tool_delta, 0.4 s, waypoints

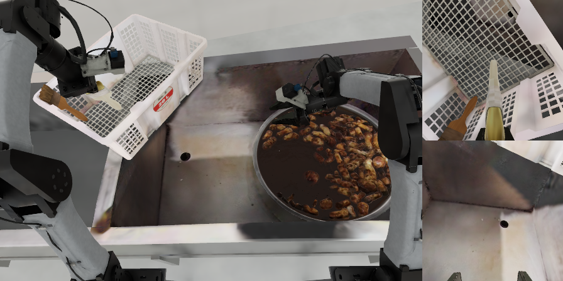R 112 648 446, -91 42 2, -3 -11 99, 45. L -347 446 424, -2 96 29, 28 29 -92, 12. Camera 693, -10 86 49, 99 12 0

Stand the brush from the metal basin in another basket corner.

R500500500500500500501 L479532540486494512488
